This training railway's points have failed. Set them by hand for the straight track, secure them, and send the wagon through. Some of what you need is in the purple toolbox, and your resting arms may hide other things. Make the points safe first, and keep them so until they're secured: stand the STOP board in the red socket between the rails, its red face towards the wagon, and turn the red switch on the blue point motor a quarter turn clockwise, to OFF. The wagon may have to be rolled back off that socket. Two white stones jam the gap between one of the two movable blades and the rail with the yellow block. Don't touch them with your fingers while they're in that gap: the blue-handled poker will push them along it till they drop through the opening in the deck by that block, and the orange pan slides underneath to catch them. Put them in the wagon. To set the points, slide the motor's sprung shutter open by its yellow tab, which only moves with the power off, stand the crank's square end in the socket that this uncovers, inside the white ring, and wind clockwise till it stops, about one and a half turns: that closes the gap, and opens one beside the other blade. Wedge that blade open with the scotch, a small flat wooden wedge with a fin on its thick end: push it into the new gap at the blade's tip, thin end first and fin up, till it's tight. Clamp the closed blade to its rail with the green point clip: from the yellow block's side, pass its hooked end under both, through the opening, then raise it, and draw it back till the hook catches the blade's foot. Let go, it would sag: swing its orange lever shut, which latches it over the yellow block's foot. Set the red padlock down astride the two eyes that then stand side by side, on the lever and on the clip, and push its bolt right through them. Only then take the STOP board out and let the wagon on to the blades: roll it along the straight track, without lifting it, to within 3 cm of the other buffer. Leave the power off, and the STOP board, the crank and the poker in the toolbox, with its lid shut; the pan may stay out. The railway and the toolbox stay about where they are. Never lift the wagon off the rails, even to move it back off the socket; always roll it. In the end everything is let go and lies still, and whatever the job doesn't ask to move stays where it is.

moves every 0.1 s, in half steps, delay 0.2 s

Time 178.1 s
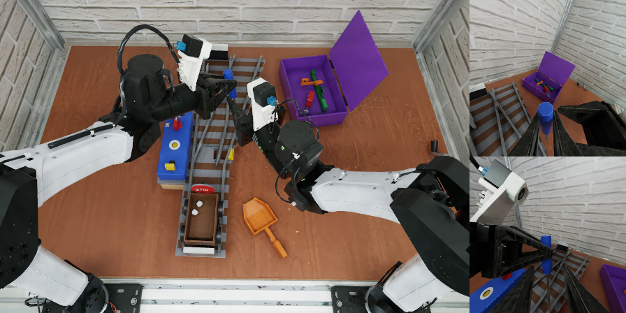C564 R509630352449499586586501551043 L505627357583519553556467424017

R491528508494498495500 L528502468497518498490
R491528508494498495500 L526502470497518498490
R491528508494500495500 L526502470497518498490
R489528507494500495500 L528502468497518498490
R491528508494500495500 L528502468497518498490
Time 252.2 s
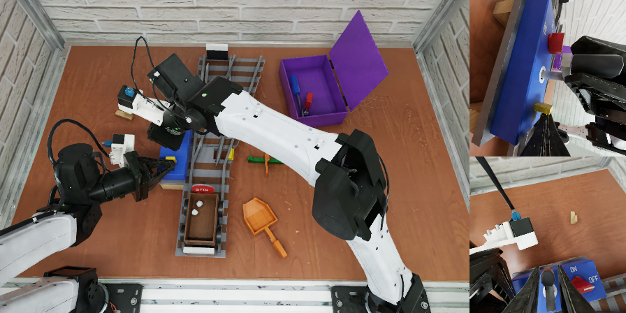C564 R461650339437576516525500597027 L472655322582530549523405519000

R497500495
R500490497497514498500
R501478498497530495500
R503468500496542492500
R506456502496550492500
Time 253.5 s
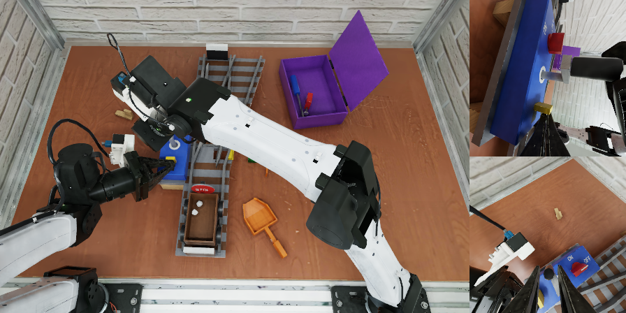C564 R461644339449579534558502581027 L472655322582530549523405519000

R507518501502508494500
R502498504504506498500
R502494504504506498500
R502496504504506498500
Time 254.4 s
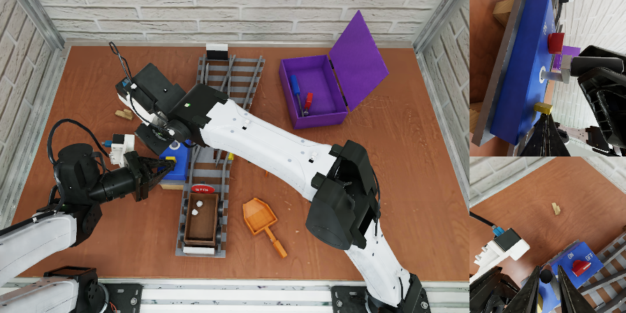C564 R462648339452581535560502580027 L472655322582530549523405519000

R502494501502506497500
R502494501502506497500
R503494502504506498500
R503494502504504498500
R503494502502506497494
R503494502502504497494
R503496502502506497488
R503494502502504497488
R503494502502504497490
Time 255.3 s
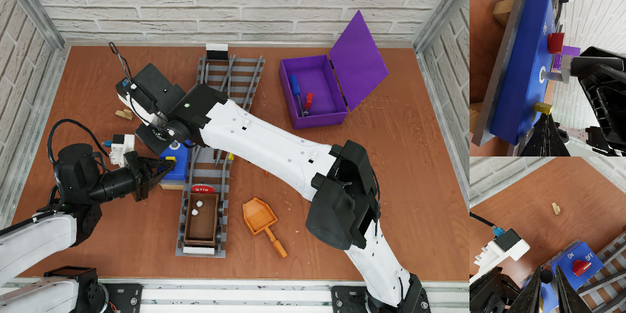C564 R462648339452580535561502579020 L472655322582530549523405519000

R503494502502504497491
R503494500502504497495
R503494500501504498495
R502494501501504498495
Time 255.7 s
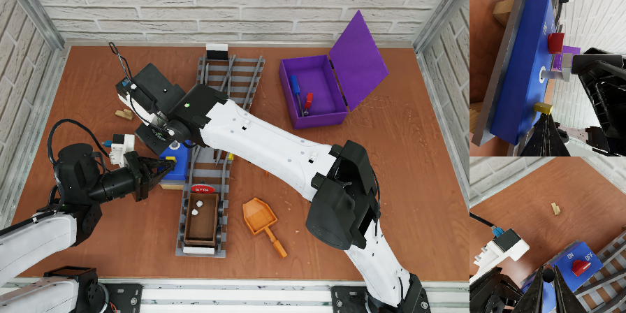C564 R462648339452580535561502579015 L472655322582530549523405519000

R503496500501504498504
R503496500
R503496500
R503494500
R503496500
R503496500
R503496500
R503496500
R503496500
R503496500
R503496500
R503496500
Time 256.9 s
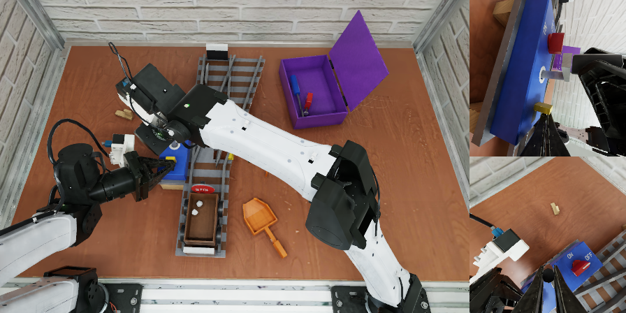C564 R462648339452580536562501579015 L472655322582530549523405519000

R502496501
R502496501
R506496515
R510496529
R519498540
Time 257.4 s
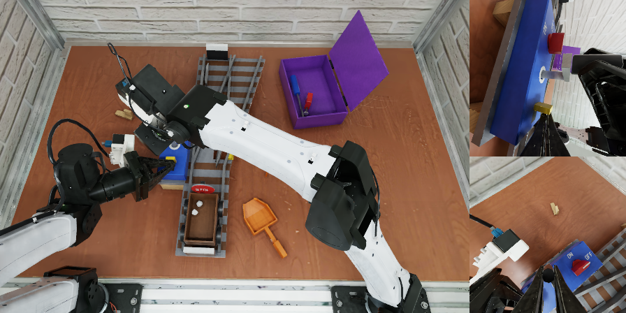C564 R462648339453580536562501578015 L472655322582530549523405519000

R525500545
R537500544
R545500540
R553502527
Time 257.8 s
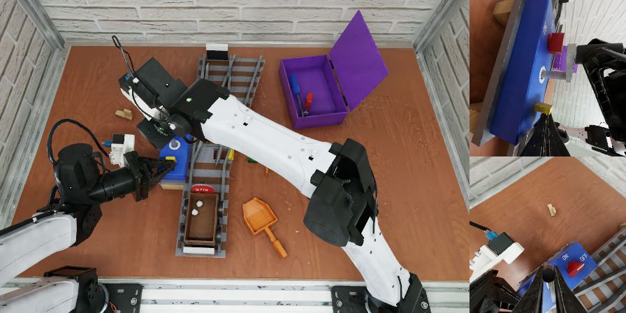C564 R463647342453580536563502578015 L472655322582530549523405519000

R554496512
R558496500
R557498489
R553498475
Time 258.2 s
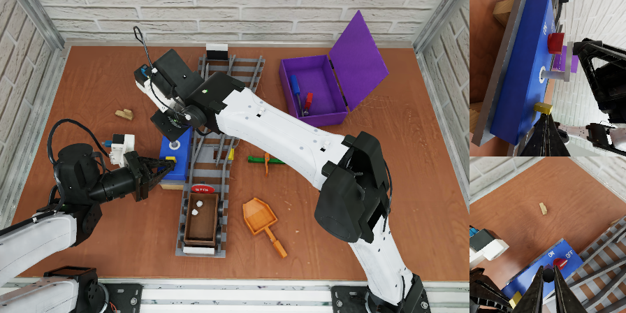C564 R470648346453580537564502577016 L472655322582530549523405519000

R548498469501496496500
R539500460501496496500
R535500456
R526500451
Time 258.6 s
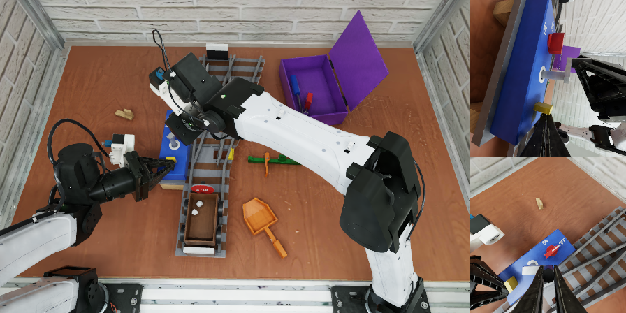C564 R477647344453580538564501577016 L472655322582530549523405519000

R517502447
R505502445
R495502445
R484504449
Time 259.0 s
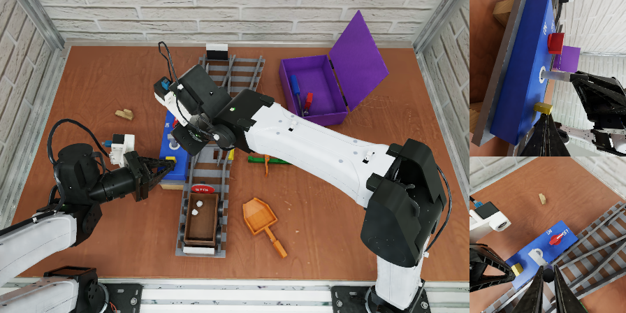C564 R479647338453579539563500577016 L472655322582530549523405519000

R476504450
R465504457494496501500
R458504467
R454504484
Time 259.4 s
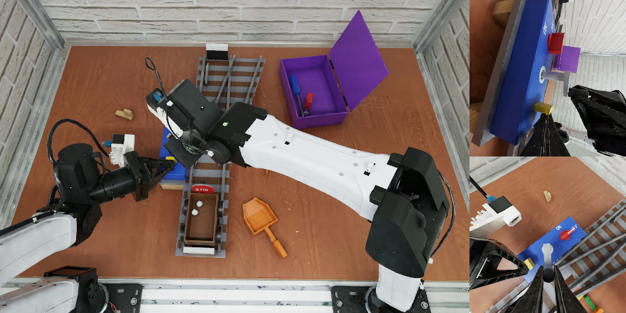C564 R476646331454580539563498577016 L472655322582530549523405519000

R452504493
R453504504
R457502512
R463502521
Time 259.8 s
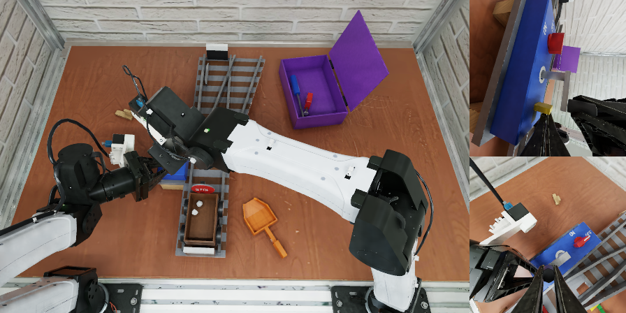C564 R469647329453580538562500578016 L472655322582530549523405519000

R468502528
R476502534
R482500542
R491498547
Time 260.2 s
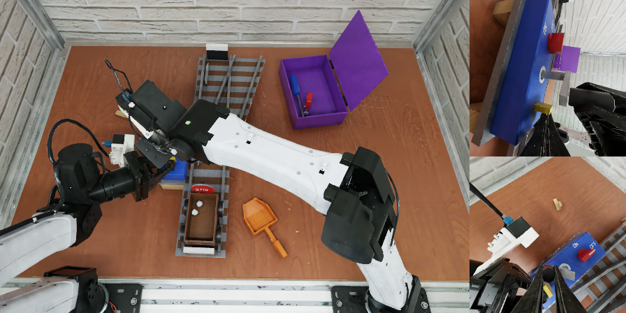C564 R463647333454580538563499578016 L472655322582530549523405519000

R498498547
R507498543
R515498545
R526498541
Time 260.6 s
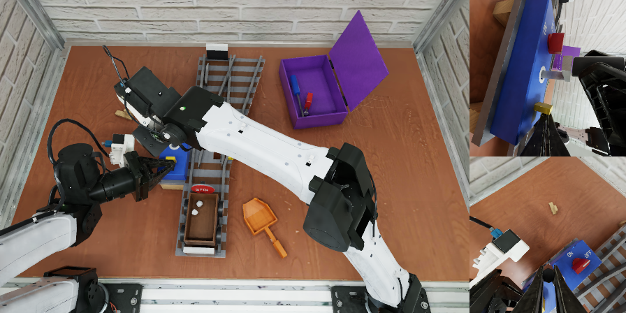C564 R462648339455581538564500577016 L472655322582530549523405519000

R533498539
R544498532
R550498524
R555496511
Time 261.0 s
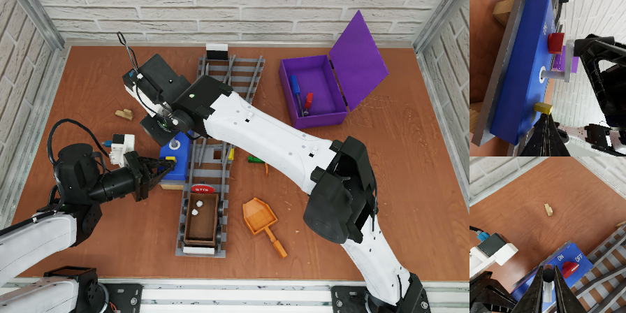C564 R464648344453581536563502577016 L472655322582530549523405519000

R558496500
R558498487
R553498478
R538498481
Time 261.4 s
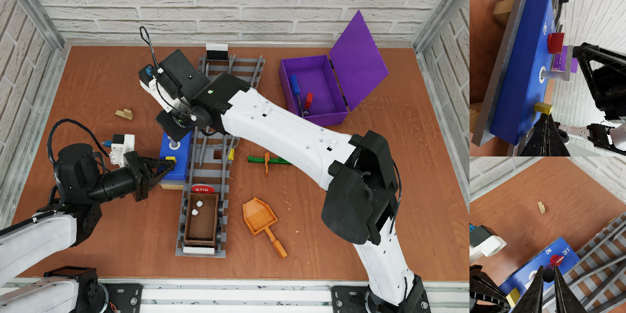C564 R472647346453580538564501577016 L472655322582530549523405519000

R530500478498496496500
R526500477
R527500473
R527500473
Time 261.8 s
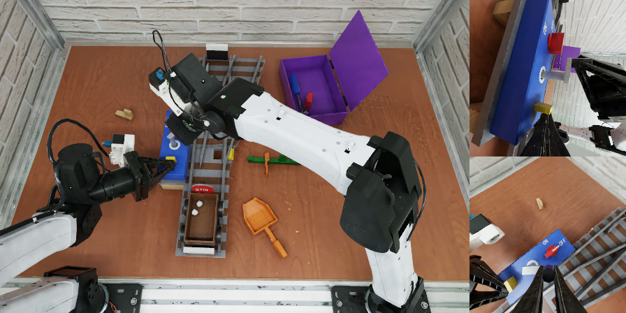C564 R476647344453579538564501577016 L472655322582530549523405519000

R523502475
R520500472
R517500472
R514502473
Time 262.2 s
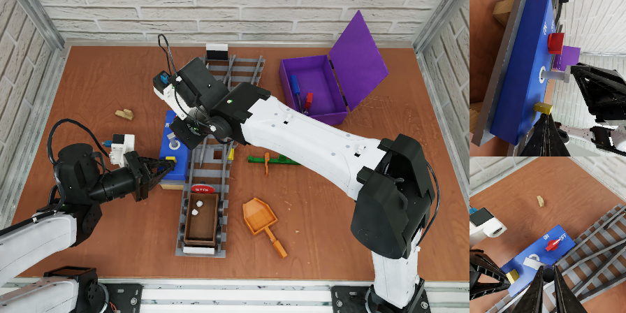C564 R478647342452579538563501577016 L472655322582530549523405519000

R510502475
R510502477
R510502480
R511502483
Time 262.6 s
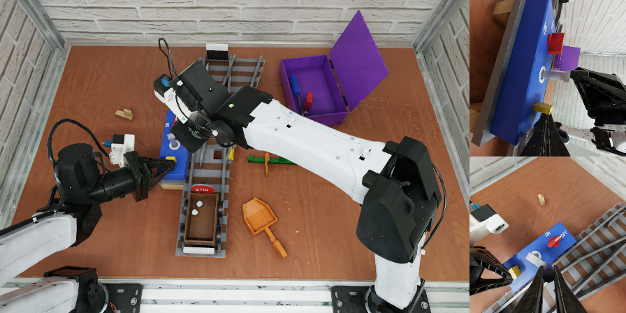C564 R479647340453579538563500577016 L472655322582530549523405519000

R511502483
R511502483
R511502483
R511502483
R511502483
R510502485
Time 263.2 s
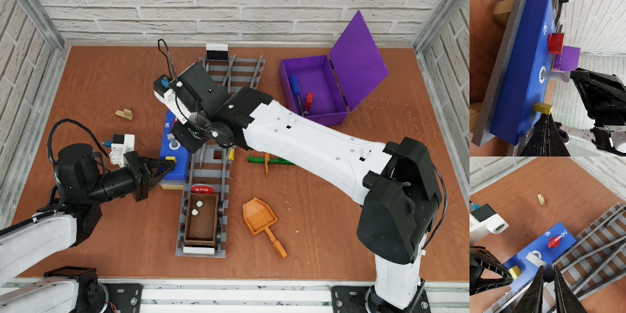C564 R479647340453579539564500577016 L472655322582530549523405519000

R508502486
R510502487
R510502487
R508502486
R508502486
R510502487
R508502486
R508502486
R510502487
R509502482
R510502475
R510504472
R508504468495498496500
R506504469495496496500
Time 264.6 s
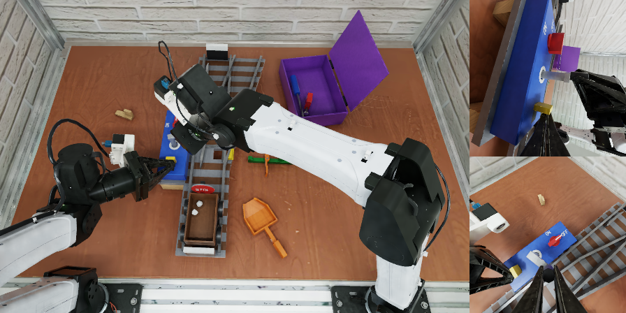C564 R479647339453579540564500577016 L472655322582530549523405519000

R506502469494496495500
R507504472492494494500
R507504472492494494500
R505504471492494494500
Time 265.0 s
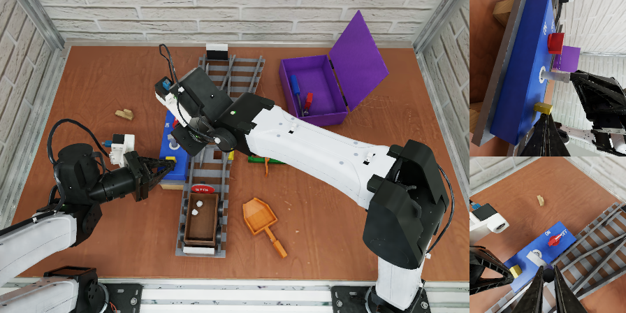C564 R479647339453578541565499576016 L472655322582530549523405519000

R505502471492494494500
R507504472492494494500
R507502472492494494500
R505502471492494494500
R505504471492494494500
R505502471492494494500
R507504472492494494500
R505504471492494494500
R506504479494494498500
R506504487496494502500
R505504494499496504500
R503504500499496507500
R502504501498496506500
R502502501496496505500
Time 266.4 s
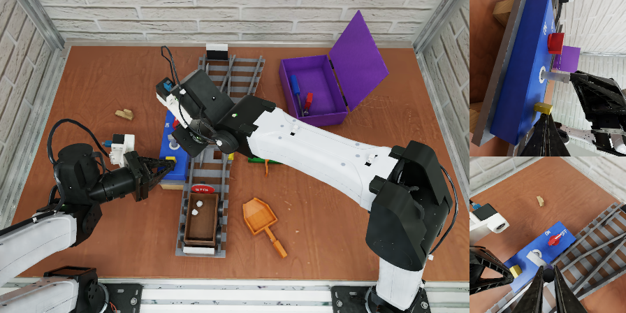C564 R480647339452577542565499576016 L472655322582530549523405519000

R500496500
R500490500
R500484500
R500478500
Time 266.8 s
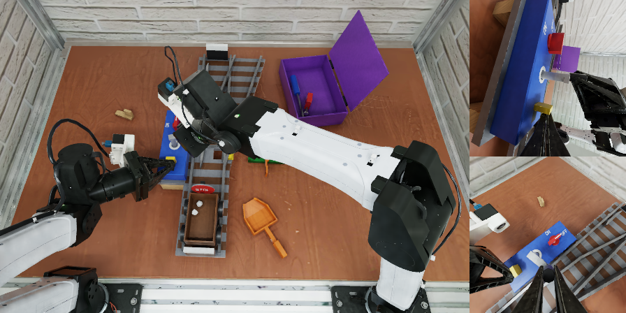C564 R480647339451576541565501576016 L472655322582530549523405519000

R500472500
R500464503
R499456502
R500450503
R500444503
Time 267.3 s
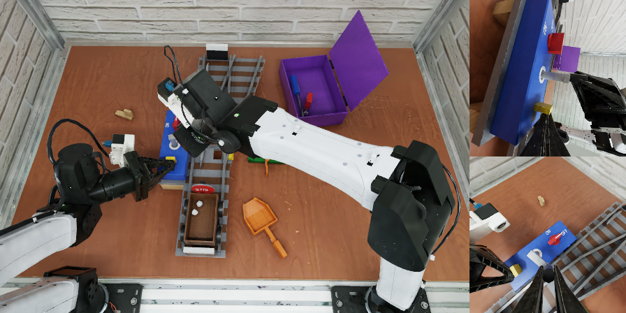C564 R480647339451577541565501576016 L472655322582530549523405519000

R500436503503498505500
R499428504504498508500
R499422504504498508500
R499422504505498509500
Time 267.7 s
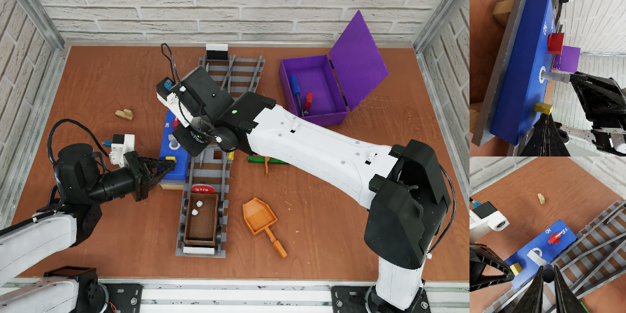C564 R480647339452579539564501576015 L472655322582530549523405519000

R499422504505498509500
R499422504507498511500
R499422504507498511500
R499422504509498512500
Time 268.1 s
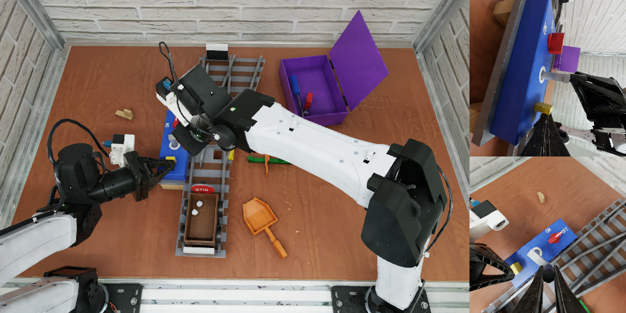C564 R480647338454580538564501576015 L472655322582530549523405519000

R499422504509498512500
R498422503509498512500
R499422504509498512500
R499422504509498512500
R499422504509498512500
R499422504509498512500
R499422504509498512500
R499422504509498512500
R500500500500500500500
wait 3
R499498502500492500500
R498500506499478502500
R498500509499472502500
R496500505499474502500
R495500503499482502500
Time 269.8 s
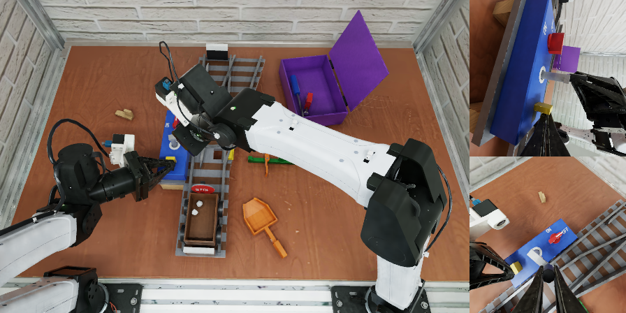C564 R480647338453580537562500579015 L472655322582530549523405519000

R493500502499490502500
R495500503499492502500
R493500505499494502500
R495500506
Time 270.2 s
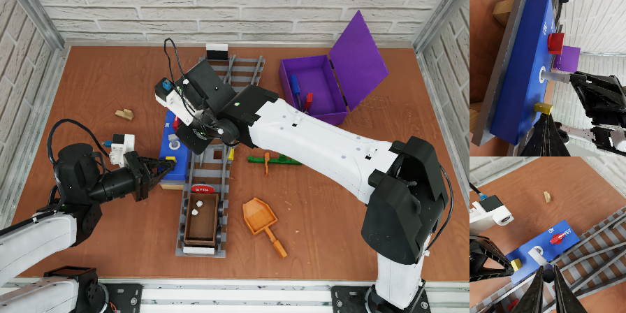C564 R480647338450580533556501583015 L472655322582530549523405519000

R493500505
R493500505
R493500505
R495500506
R495500506
R495500503
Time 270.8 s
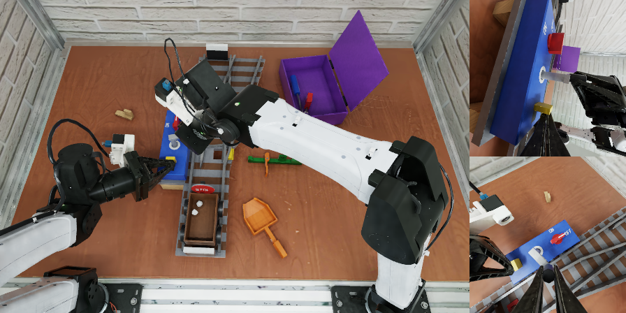C564 R480647339450580533556500583015 L472655322582530549523405519000

R495500503
R495500503
R495500503
R495500503
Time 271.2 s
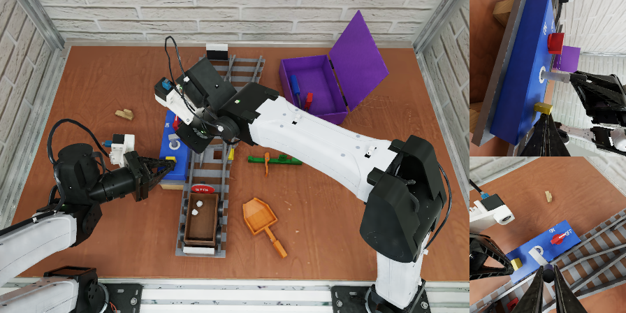C564 R480647339449580532554501584016 L472655322582530549523405519000

R488482509503500505490
R482462516507500508490
R482452516508500509490
R482446516510500510490
R487454507508500509490
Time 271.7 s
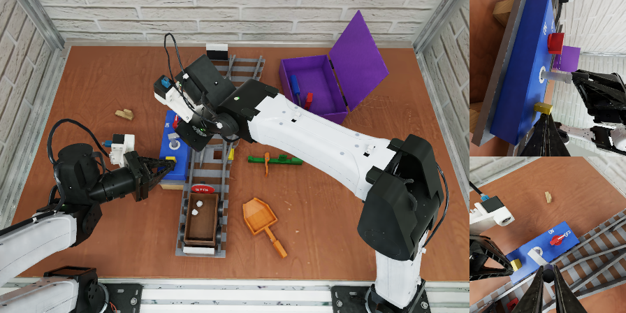C564 R480646339449580531554501584015 L472655322582530549523405519000

R492462504505500507490
R497466500
R498464499
R501462498502502501490
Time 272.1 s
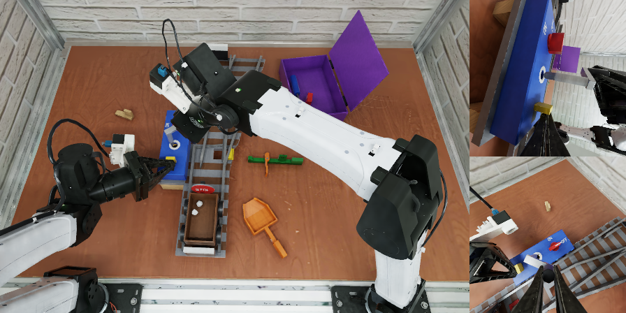C564 R478640341446578533554501584015 L472655322582530549523405519000

R504464498
R504464498501502498490
R507470495
R507470495498502496490
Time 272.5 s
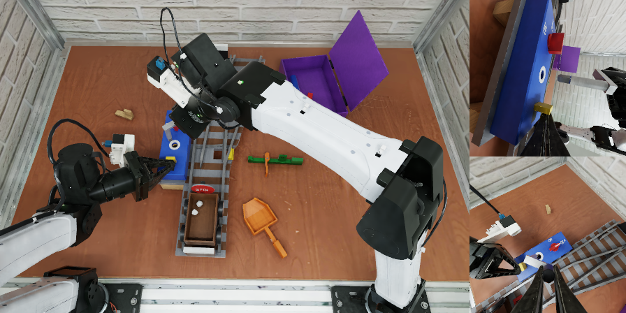C564 R478635341446577533554501584015 L472655322582530549523405519000

R508472493497502495490
R507470495497502495490
R508472493497502495490
R508486493497502495490
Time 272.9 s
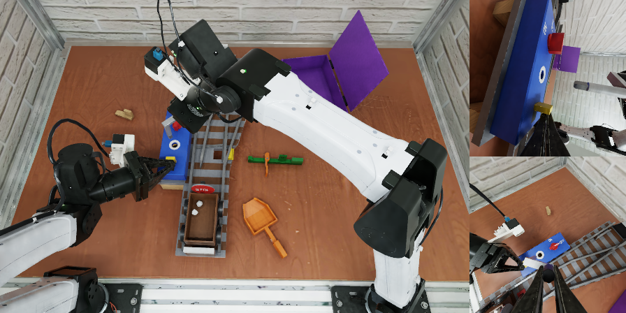C564 R479629341446578533554502584015 L472655322582530549523405519000

R507498495497502495490
R505506497
R501506498
hold
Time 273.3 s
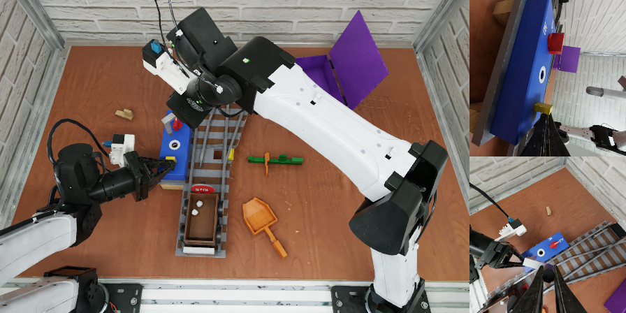C564 R479626340448579531554502584015 L472655322582530549523405519000

R498498503
R498496503
R496496505
R496496505
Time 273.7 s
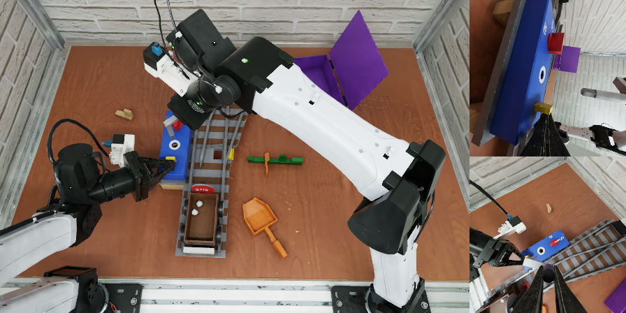C564 R480627339449580530554502584015 L472655322582530549523405519000

R496496505
R498496503
R498496503
R496496505
R520498523504510501490 L499500492
R542502543507518501490 L498500483
R561506558508524499490 L496500476
R555494553510522500490 L497504475
R555470556515524504490 L496512466492502501500
R557460560519524508490 L501524447483510499500
R566464565518528506490 L502528436478514498500
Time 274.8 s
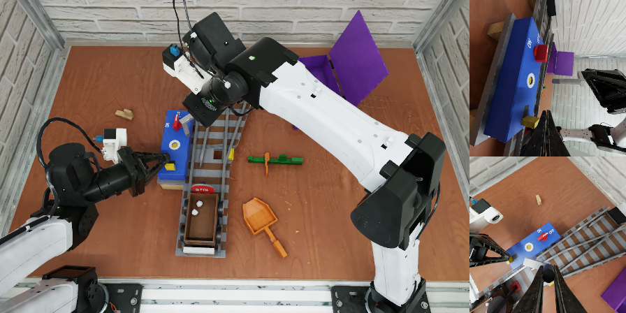C564 R488634346455583532560502580015 L469650324578526556524404512000

R553466552516522505490 L508540435474516497500
R557468557518524504490 L501528440470518496500
R559470557518526504490 L492512443465520496500
R570474563518528504490 L482488448468522495500
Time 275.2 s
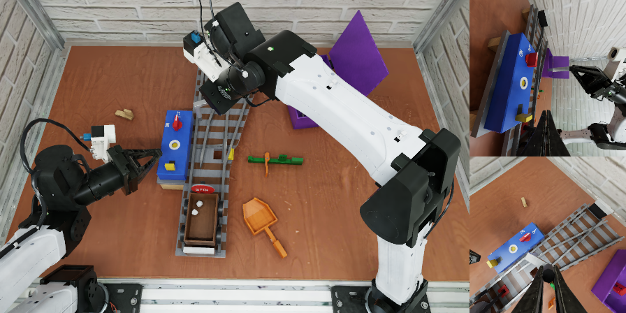C564 R496634353458582538567500574015 L466645324576524561525403507000

R554468551518524504490 L501498444471524492500
R561466556518526504490 L510526449459524493514
R561464558520526503490 L512546456450522496506
R570468563519528502490 L501538470450516499500
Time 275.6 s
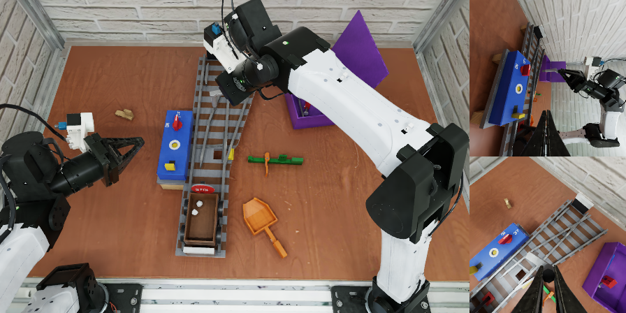C564 R505635361463582543574498567015 L459636325573525564527404507001

R556470549516524502490 L507538465457516497500
R561470556517526501490 L510550467454512497505
R563474560517528501490 L510562475450508499505
R572480567517530501490 L503560490448504502505
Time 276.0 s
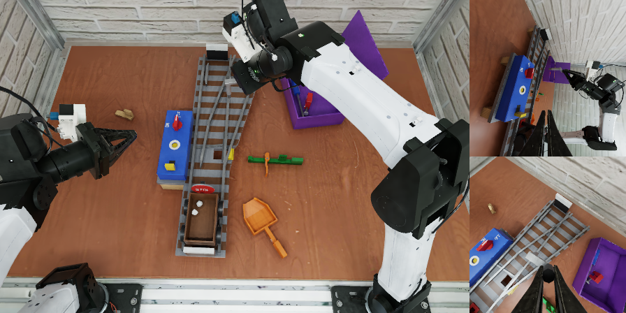C564 R513635368467581549580496559015 L455634328571534562532406515003

R555482556517524501490 L509554482454506500500
R560488560516526500490 L508554481454504500505
R563496562514528498490 L506558482452502500500
R571504569514530498490 L503556492449500503500
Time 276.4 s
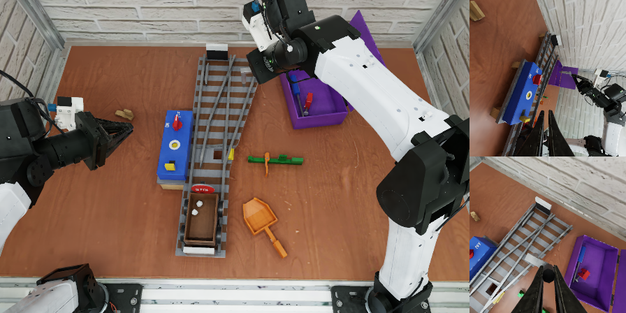C564 R523634375473579555586494551015 L452635333566545561536411527006

R555500556512526497490 L510554480454504500500
R563496560514526496490 L513556477453502501500
R564492561515524497490 L512558479450502502500
R574494568517524495490 L509558489448500502500
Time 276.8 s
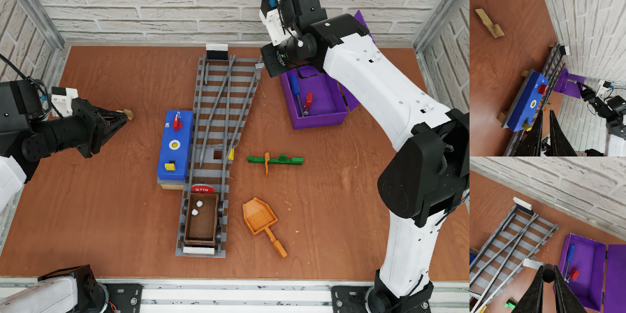C564 R532637382480579558591492542015 L448636340558555560540416537009

R561494556514520496490 L516558477453504498500
R565498556513520493490 L518560471451502497507
R568498556515520491490 L517560472447500499507
R577500561516520490490 L514558486446498501500
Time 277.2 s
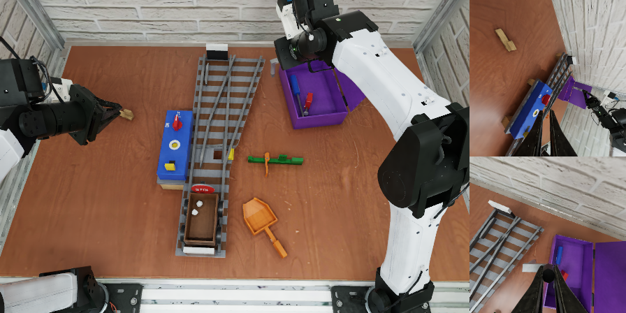C564 R541639389486578561594491534015 L443637346549564559544423547010

R563498550515516491490 L518556474451500497500
R569500552515518491490 L519562466448500498505
R570500553516518490490 L518562468446498498505
R577504561516520490490 L515562481444496499500
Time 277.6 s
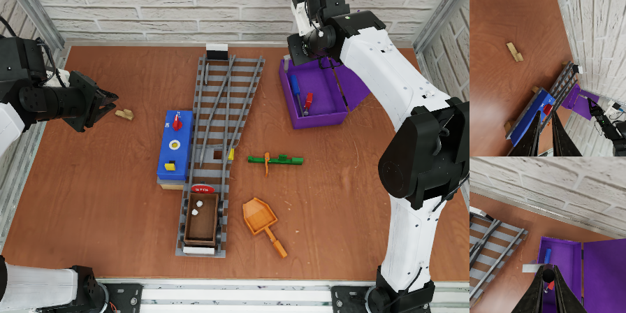C564 R549642394491577563595488528015 L440638352542572556546430555015

R564500551513516490490 L522562469448498495500
R558516549509516489490 L519568469443494498500
R549530544504514488490 L517572475438492502500
R539526538503512490490 L521568473443494501500
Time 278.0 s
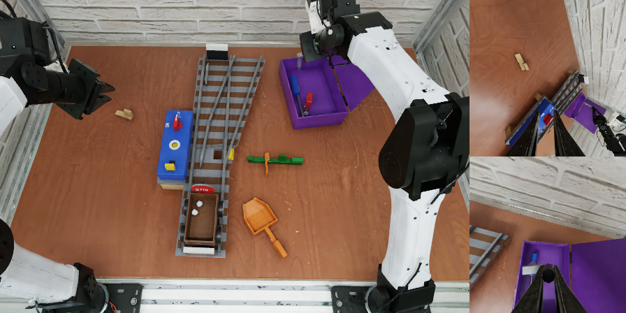C564 R560646400498576564597485520015 L436639358533580551547440565019

R528544529496512489490 L518582474438492497506
R524552524492512491490 L515592471434490494506
R520536516493510492490 L518598484436490488500
R521522506496508492490 L523604475438492482500
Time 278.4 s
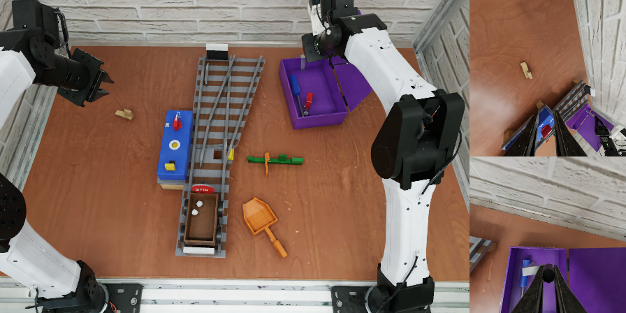C564 R563652406502578563597483518015 L433642366524587544546450574023

R521504499499508494490 L528600458441494479500
R519490505505508494490 L535576446449498480500
R519490505505508494490 L535568443452498480500
R519490505505508494490 L535564443455498480500
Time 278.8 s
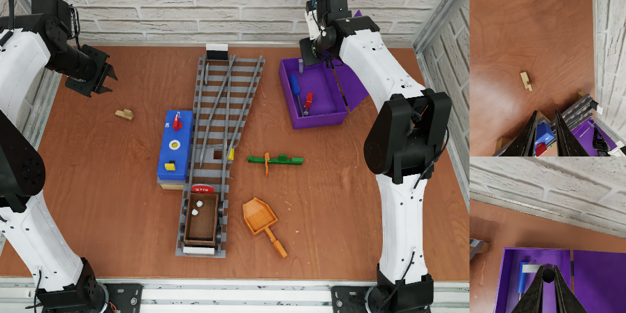C564 R563657406503580559597483518015 L431650374522592534541460582025

R519490505505508494490 L534566448455498480500
R518490506505508494490 L533570445455498480500
R518490506505508494490 L535568443455498480500
R516490505504508495490 L536564442456498478500
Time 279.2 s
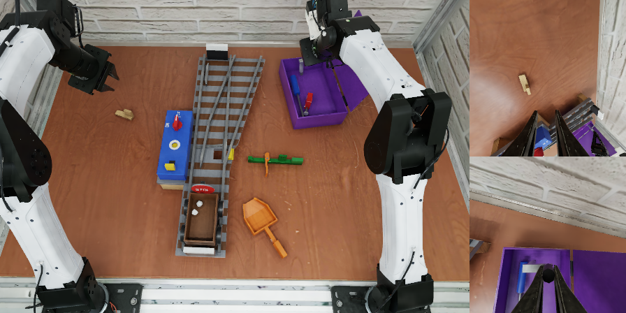C564 R563657406503580559597483518015 L431652376522592531540462584025

R513490506505506497490 L536562442456498478500
R512490504504506498490 L536562442456500478500
R512490504504506498490 L537558437458500479500
R512490504504506498490 L538554433459500481500
